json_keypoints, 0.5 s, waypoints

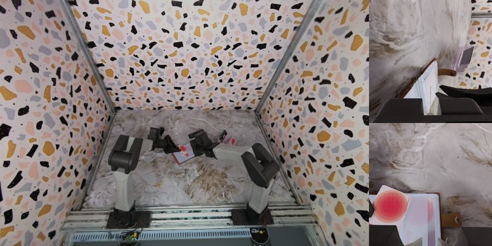R 364 -47 27, 60 31 -74, 46 -89 -1, 23. L 362 58 46, 21 -85 -48, 17 -45 88, 0. Camera -133 61 883, 66 -4 -75, -3 -100 3
{"right": {"points": [292.0, -84.8, 115.5, 353.9, -28.1, 27.1, 373.7, -66.8, 26.8]}, "left": {"points": [337.0, 160.8, 103.4, 364.0, 53.9, 55.0, 360.7, 62.8, 37.5]}}

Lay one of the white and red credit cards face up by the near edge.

{"right": {"points": [289.9, -88.8, 112.6, 350.1, -33.1, 22.3, 369.7, -71.9, 22.0]}, "left": {"points": [334.8, 162.0, 118.1, 363.4, 55.8, 69.0, 360.5, 65.0, 51.5]}}
